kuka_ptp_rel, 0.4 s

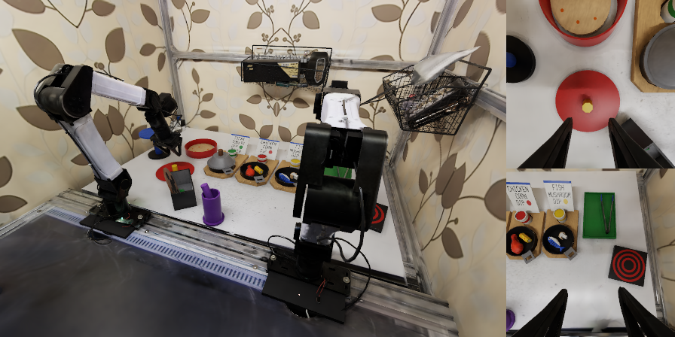R joints 4 55 56 -56 2 3, 251 -297 201, 56 0 -83, 0 -100 0, 68. L joints -2 79 53 -46 0 1, 293 297 98, 30 -2 -95, -4 -100 0, 52. Camera -390 -300 533, 80 29 -52, 34 -94 0

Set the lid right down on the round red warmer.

R: GRIP(68.3)
L: PTP_REL {A1 0.11, A2 0.17, A3 0.04, A4 -0.04, A5 0.21, A6 -0.19}
